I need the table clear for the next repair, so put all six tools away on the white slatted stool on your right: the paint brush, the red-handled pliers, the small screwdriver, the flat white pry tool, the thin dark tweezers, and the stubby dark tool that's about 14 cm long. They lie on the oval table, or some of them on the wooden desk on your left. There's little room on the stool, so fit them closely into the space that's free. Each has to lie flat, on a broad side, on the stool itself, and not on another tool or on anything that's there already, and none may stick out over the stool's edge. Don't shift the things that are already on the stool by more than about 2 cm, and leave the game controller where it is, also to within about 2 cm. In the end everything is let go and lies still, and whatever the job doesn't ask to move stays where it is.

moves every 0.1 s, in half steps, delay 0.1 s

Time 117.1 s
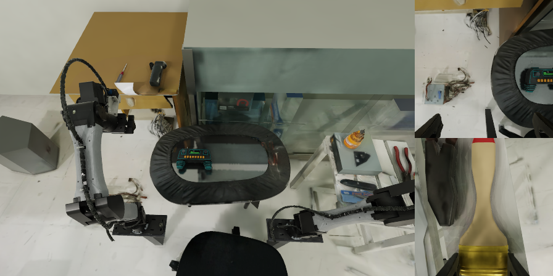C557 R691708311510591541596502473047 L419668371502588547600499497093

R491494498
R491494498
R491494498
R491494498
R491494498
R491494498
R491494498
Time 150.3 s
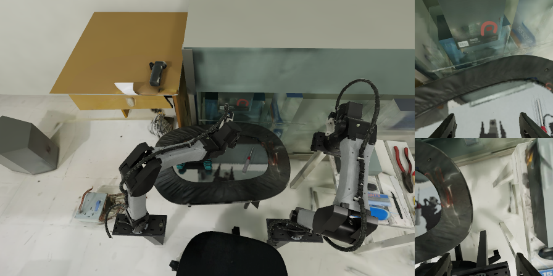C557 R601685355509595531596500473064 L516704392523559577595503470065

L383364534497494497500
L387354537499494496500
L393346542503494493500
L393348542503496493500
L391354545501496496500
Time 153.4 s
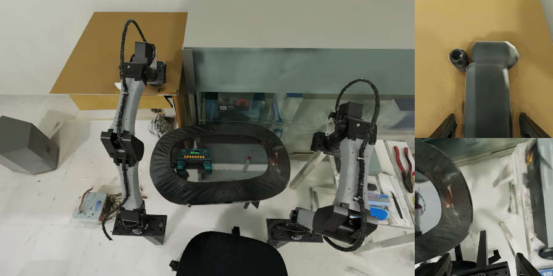C557 R601685355509595531596500473064 L443670438502572570600502496065

L497428505523502495500
L497426505524502497500
L497426505524502497500
L497426505524502497500
L497426505524502497500
L497426505523502495500
L497430505521502495500
L497434505522502497500
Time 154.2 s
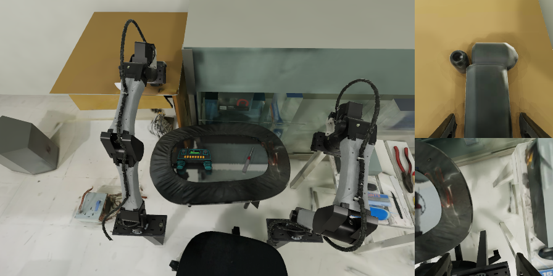C557 R601685355509595531596500473064 L443669438502571571600502495065

L497438505520502498500
L497444503518502498500
L497448503516502497500
L497448503516502497500
L498454502516500497500
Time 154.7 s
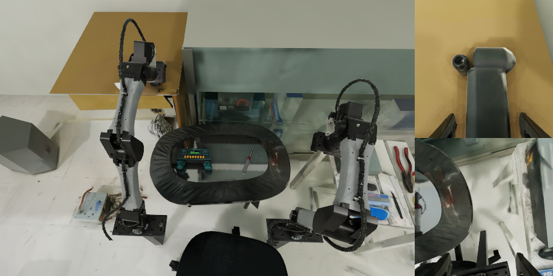C557 R601685355509595531596500473064 L443667438503569572600501495065

L500462502514500497500
L500474502510500498500
L502480502510498498500
L502482502510498498500
L503484503510498498500
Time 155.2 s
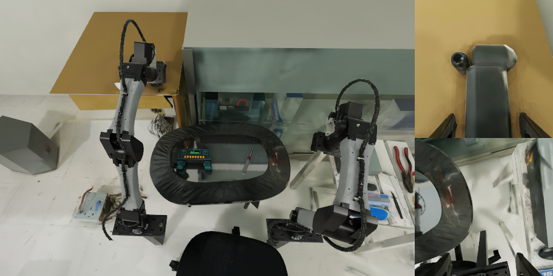C557 R601685355509595531596500473064 L443670438502571571600501495065

L501476506514498497500
L501468506518498496500
L499472504516498497500
L499476504514498497500
L499480504512498497500
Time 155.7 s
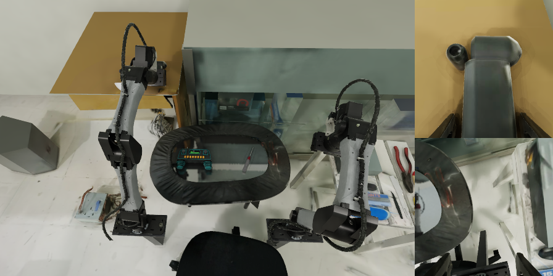C557 R601685355509595531596500473064 L443672438503570571600501496065

L501482504510500498500
L501482504508500498500
L501484504508500498500
L503484503508500498500
L503484503506500499500
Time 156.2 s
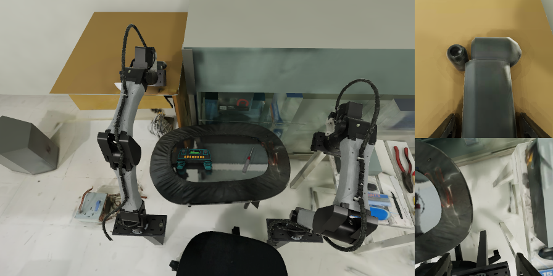C557 R601685355509595531596500473064 L443672438503569573600501496065

L503484503
L500484502
L500484502506500499460
L500484502506500499460
L500484502506500499460
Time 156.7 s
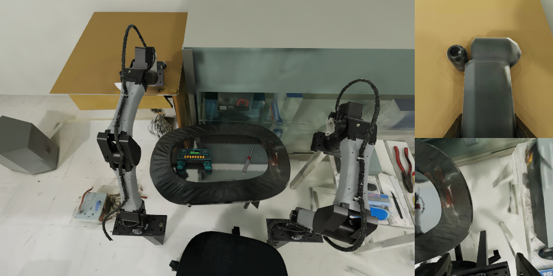C557 R601685355509595531596500473064 L443672438503568573600500496044

L500484502506498499460
L500484502506500499460
L500484502506500499460
L500484502
L502484502
L502484502
L500484502
L500484502
L500484502
L500484502
L500484502
L500484502
L502484502
L502486502
L500486502
L500486502
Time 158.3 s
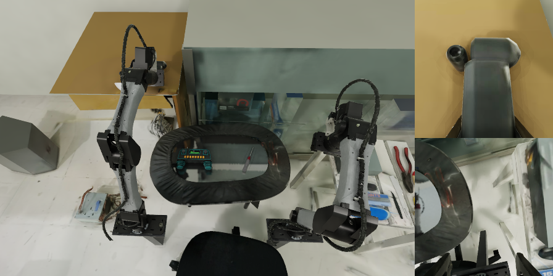C557 R601685355509595531596500473064 L443672438503568573600500496042

L500486502
L500486502
L500486502
L500486502
L502486502
L500486502
L500486502
L500486502
L500486502
L500486502
L500486502
L502486502
L502468502
L500450502
L501432504510500500490
L502434508516500498490
